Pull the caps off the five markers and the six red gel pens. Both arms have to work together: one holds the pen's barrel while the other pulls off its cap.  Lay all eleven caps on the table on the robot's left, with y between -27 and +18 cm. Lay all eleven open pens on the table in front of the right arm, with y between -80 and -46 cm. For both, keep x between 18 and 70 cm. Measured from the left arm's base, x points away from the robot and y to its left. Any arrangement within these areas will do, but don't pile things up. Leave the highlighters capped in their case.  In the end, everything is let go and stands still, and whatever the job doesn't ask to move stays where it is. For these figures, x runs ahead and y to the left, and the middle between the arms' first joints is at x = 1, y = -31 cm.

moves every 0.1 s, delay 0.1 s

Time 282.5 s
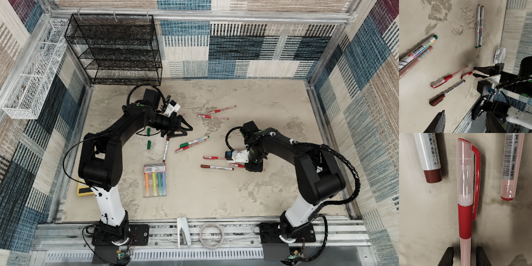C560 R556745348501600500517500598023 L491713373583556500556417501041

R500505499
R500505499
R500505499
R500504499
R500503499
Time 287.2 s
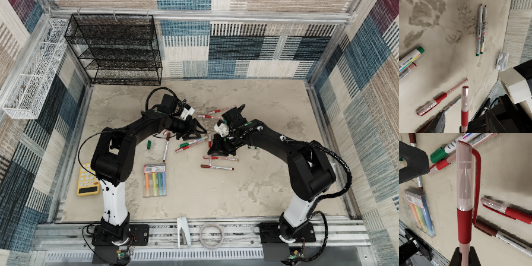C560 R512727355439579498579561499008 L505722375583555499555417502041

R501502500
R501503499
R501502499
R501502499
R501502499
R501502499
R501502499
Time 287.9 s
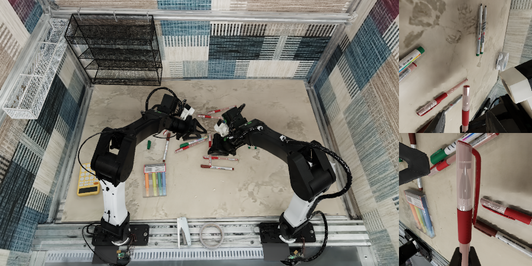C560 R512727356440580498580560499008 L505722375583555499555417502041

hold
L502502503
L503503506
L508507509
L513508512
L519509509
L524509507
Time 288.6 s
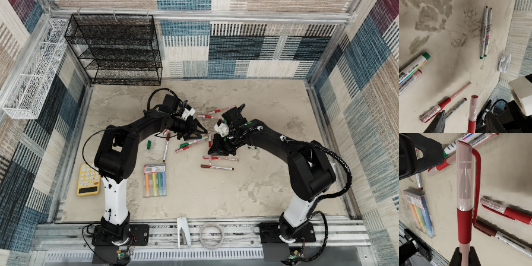C560 R512727356440580498580560500008 L506725377583556499556417504041

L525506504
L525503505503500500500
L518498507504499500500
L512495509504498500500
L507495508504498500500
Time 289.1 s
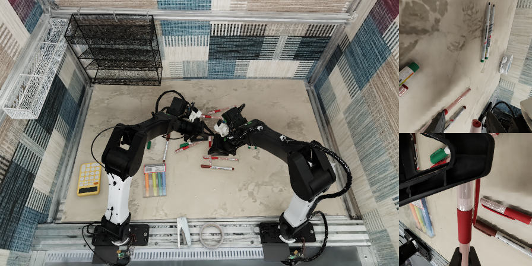C560 R512727356440580498580560500008 L513729377583555497555417504041

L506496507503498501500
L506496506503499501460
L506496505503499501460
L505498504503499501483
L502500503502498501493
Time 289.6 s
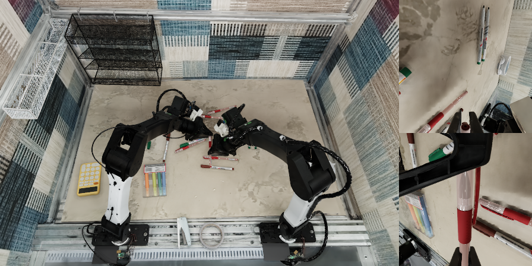C560 R512727356440580498580560500008 L514728378584555498555416502009

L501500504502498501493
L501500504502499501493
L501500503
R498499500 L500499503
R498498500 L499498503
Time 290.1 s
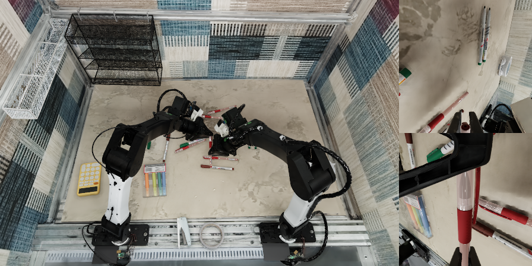C560 R512728356441581498581559500008 L515728378583556498556417502009

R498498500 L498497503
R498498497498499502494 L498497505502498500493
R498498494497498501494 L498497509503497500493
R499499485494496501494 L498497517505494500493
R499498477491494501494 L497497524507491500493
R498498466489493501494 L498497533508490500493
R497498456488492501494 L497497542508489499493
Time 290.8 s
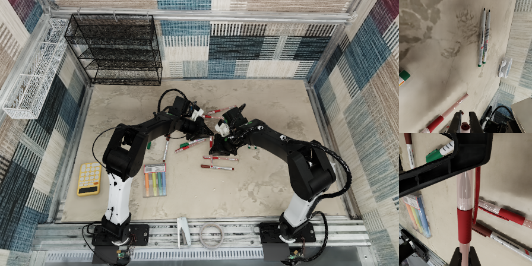C560 R513728356441581499581559501007 L515728378583556500556417502009

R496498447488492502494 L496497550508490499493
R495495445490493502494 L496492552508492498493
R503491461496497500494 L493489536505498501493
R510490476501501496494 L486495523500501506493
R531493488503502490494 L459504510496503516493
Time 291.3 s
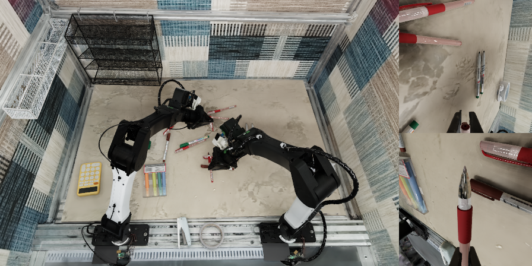C560 R512729339441579484580559499007 L515726396581556515557418501009

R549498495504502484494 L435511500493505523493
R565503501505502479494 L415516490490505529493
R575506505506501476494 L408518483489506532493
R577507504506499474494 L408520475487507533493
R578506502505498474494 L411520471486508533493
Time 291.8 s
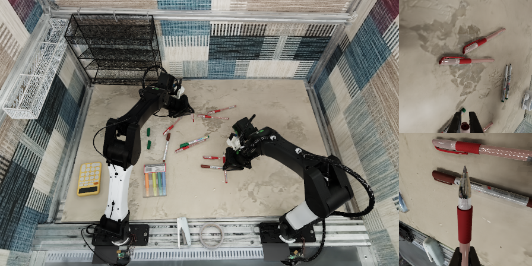C560 R529728339453588490588547496008 L491724405563576518577436501009

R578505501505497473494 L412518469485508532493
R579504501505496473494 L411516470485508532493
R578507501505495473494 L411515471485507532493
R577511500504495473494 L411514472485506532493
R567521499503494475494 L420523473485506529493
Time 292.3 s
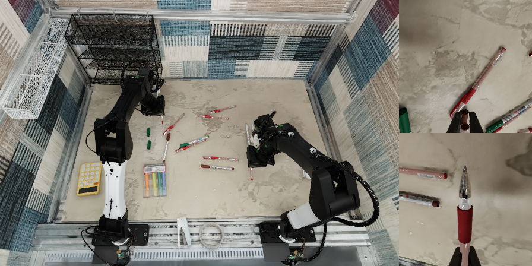C560 R555730343478597496597522496008 L457727404528595511596472503009

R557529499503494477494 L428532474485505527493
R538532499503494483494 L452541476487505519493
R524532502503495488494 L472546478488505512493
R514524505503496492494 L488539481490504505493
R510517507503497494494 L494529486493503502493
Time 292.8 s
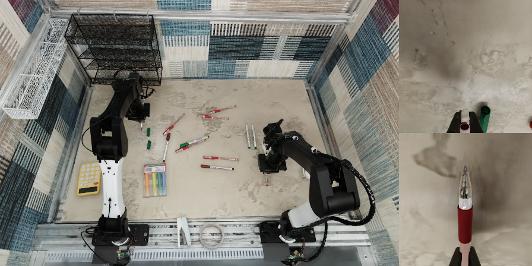C560 R570741341495600496600505498008 L436738400501600503600499503009

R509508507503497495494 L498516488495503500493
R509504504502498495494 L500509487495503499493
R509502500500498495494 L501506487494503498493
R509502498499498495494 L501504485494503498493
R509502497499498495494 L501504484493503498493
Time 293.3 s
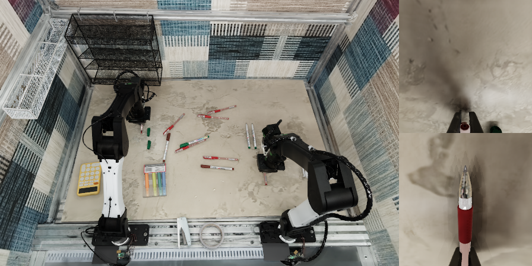C560 R570744343496600499600504499008 L435743401499600504600501502009

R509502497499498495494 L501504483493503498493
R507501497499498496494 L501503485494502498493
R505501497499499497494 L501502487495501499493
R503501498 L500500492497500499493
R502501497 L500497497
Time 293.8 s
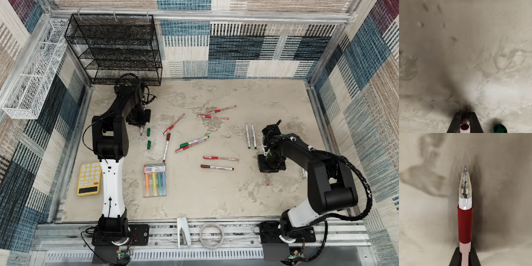C560 R572744343499600499600501501008 L435745398499600499600501500009

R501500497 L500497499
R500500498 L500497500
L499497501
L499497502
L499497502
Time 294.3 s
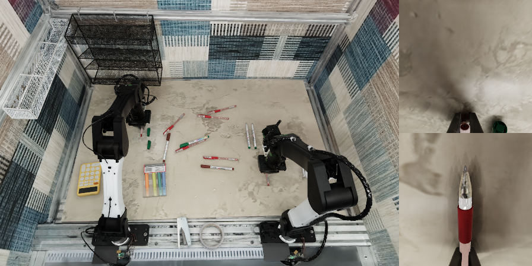C560 R572745343500600499600500501008 L435745397499600498600501500009

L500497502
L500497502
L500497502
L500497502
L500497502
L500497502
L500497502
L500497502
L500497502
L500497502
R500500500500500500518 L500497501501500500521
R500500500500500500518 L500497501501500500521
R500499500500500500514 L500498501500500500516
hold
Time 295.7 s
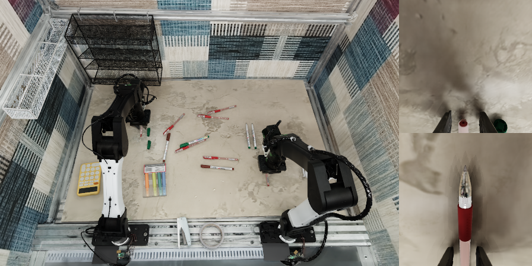C560 R572745343500600498600500501023 L435744397499600499600501500028

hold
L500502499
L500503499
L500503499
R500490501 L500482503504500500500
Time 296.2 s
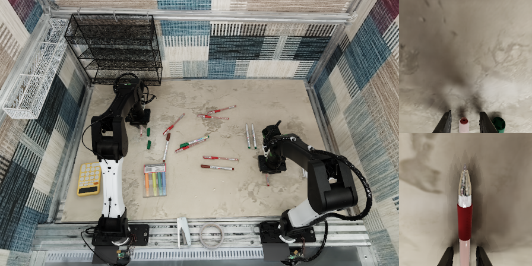C560 R572745342500600498600500501024 L435743398499600499600501500028

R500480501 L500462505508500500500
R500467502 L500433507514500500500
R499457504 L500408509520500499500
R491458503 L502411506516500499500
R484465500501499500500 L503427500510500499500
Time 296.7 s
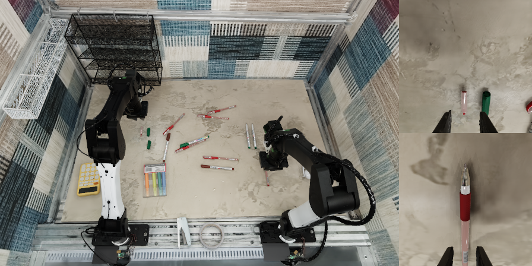C560 R572736344500600498600500501024 L435725400500599512600500500028

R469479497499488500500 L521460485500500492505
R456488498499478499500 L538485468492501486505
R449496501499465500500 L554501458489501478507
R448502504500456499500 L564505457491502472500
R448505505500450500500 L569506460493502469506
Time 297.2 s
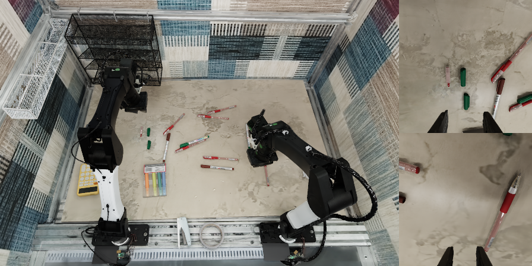C560 R558730344501600498597500526024 L444710393512598513599487500036

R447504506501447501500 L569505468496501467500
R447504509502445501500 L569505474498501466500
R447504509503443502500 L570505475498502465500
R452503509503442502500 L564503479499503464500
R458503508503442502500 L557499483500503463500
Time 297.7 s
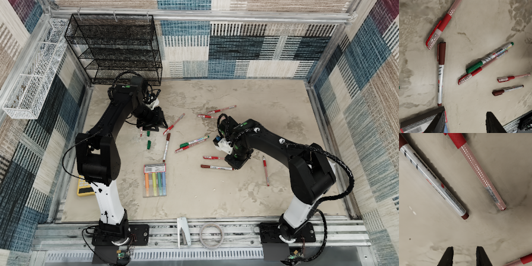C560 R537733346502600496560502580024 L466714376547588502588453503041

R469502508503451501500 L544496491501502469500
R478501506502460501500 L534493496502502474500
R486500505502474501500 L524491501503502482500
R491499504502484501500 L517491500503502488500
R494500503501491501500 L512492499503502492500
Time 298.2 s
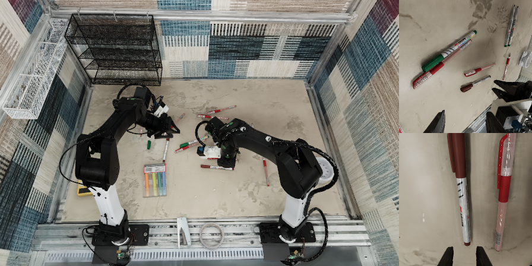C560 R528734348502600498516502599024 L478716372570571500571430504041

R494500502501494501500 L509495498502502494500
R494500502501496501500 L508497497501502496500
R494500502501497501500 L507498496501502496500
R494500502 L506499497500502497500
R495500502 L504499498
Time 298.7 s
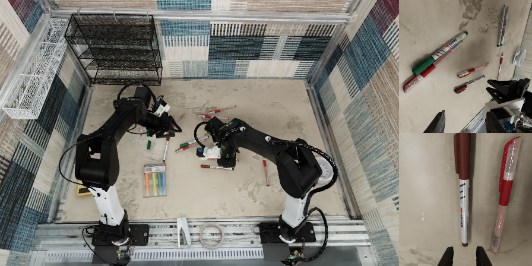C560 R527734348502600498510502599024 L480714372573568500568427503041

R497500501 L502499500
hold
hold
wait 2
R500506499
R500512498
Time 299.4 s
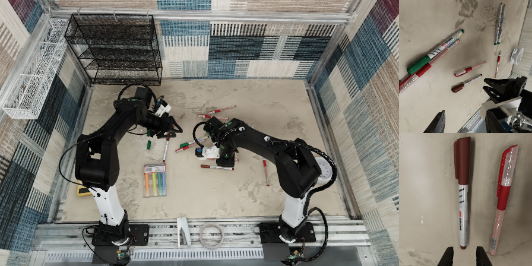C560 R526734348501600499509501600024 L480714372575567499567426502041

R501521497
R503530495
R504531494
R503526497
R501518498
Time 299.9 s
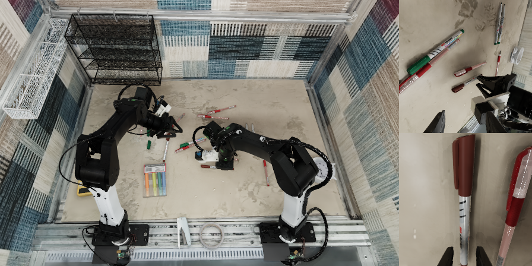C560 R526741348502600499509501600024 L480714372575567499567426502041

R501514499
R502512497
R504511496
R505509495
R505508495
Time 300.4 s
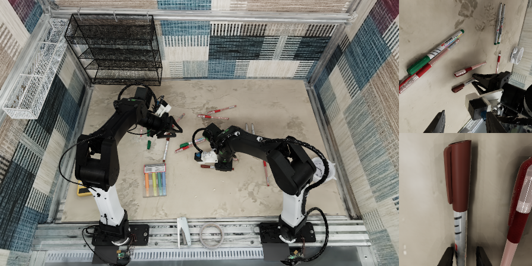C560 R525744349500600500509500600024 L480714372575567499567425502041

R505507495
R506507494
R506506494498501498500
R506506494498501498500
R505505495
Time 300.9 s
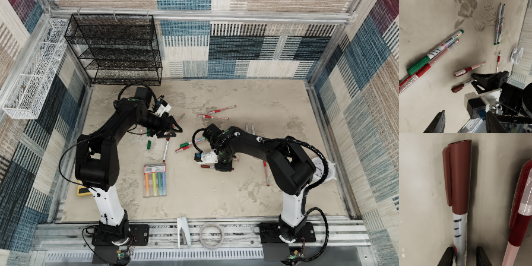C560 R526745348500600500509500600024 L480714372575567499567425502041

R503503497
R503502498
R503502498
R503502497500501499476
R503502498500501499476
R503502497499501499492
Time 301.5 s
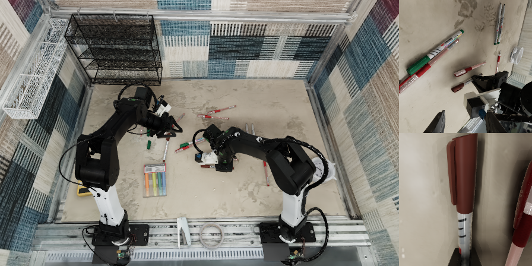C560 R526745348501600500509500600009 L480714372575567499567425502041

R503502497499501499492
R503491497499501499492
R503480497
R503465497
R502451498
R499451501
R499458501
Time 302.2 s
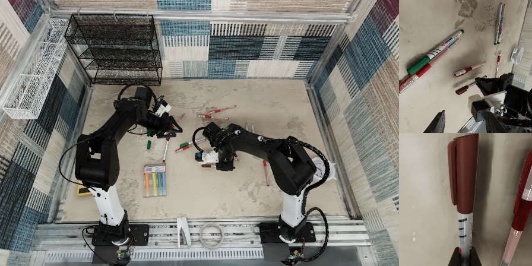C560 R526740348503600498509502600009 L480714372574567499567426502041

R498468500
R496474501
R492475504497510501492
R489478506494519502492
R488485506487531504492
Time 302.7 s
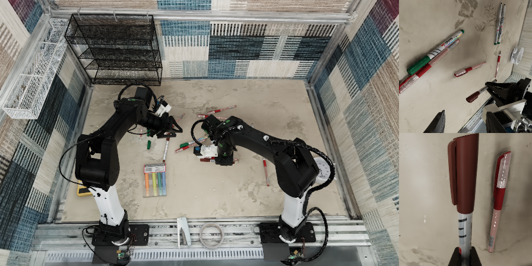C560 R524731349502600498512501599009 L480714372574567499567426502041

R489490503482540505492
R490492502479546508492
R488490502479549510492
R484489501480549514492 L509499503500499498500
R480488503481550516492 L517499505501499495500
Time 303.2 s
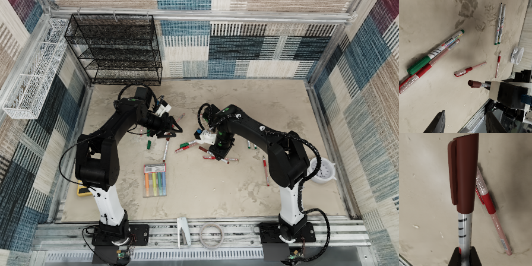C560 R520730352490598482555520581009 L480714372574567499567426502041

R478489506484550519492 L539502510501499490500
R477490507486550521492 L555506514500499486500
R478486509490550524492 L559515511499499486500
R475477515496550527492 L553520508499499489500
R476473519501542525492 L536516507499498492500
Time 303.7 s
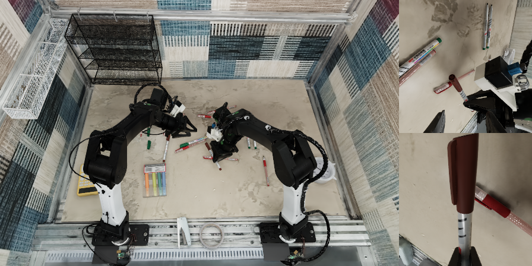C560 R518734350463590477586543529009 L497718374579561498561421500041

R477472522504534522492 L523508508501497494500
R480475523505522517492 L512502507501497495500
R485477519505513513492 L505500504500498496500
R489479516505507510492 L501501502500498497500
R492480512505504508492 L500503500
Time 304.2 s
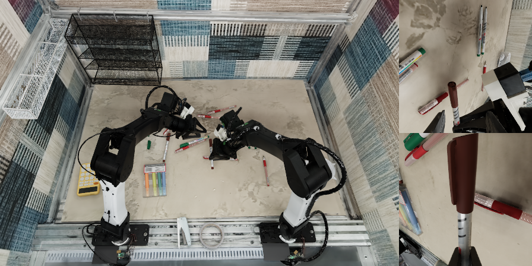C560 R513732352445583492584555500009 L505720376582557500557418501041

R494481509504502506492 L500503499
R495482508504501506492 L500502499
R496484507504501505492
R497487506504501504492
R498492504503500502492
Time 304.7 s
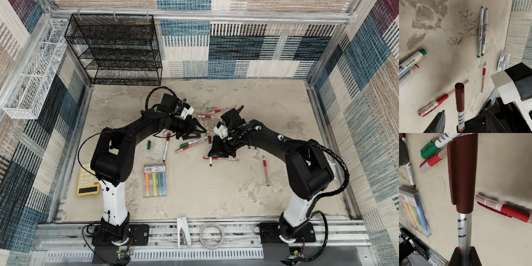C560 R512728354441581496581559499009 L505721376583556501556417502041

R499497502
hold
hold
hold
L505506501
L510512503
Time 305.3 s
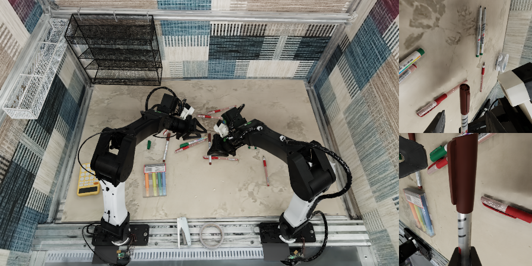C560 R512727355440580498580560500009 L505721376583556500555417502041

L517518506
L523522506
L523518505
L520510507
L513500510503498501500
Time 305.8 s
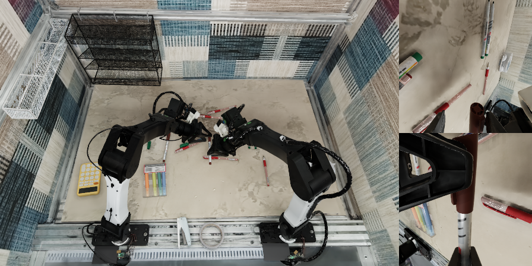C560 R511727355440580498580560500009 L511728375583555497555417504041

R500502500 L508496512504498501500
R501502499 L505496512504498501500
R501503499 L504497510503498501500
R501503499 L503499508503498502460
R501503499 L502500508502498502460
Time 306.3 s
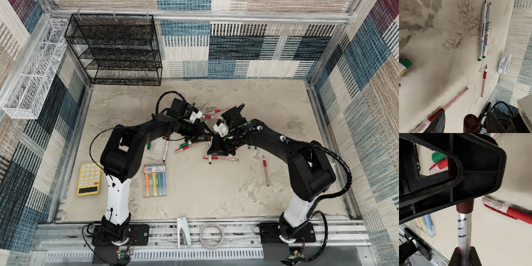C560 R511726355440580498580560500009 L514728375584554498554416503030

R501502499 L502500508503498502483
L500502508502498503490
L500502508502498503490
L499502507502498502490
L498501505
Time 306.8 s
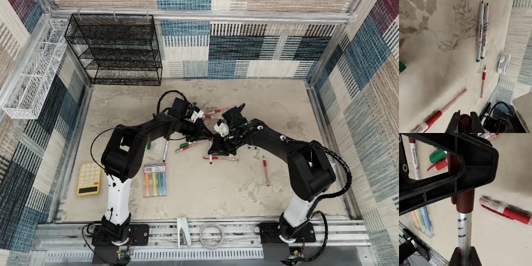C560 R512727356440580498580560501009 L515727376584555498555416502011

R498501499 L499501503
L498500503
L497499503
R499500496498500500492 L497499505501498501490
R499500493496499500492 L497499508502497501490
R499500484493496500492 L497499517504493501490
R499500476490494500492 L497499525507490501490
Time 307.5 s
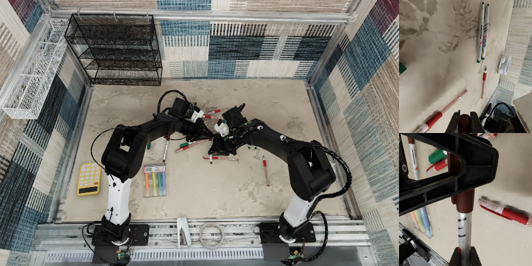C560 R512727356440580498580560501009 L515728376583555498555417502011

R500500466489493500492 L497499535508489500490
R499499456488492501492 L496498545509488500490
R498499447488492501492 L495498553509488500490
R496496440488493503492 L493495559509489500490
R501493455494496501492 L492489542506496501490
